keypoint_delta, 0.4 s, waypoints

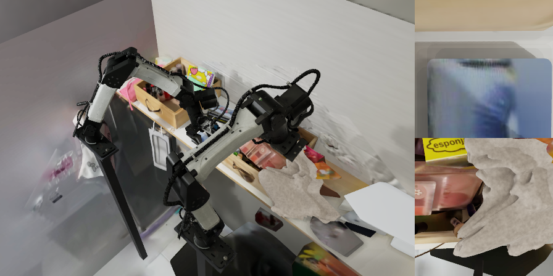R 213 708 570, 33 88 33, 71 0 -71, 94. L -6 993 816, 28 92 -28, -68 -2 -73, 58. Camera 1014, 0 77 64, 100 0 0

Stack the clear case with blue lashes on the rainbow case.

R500500500 L502444510510501510490501495
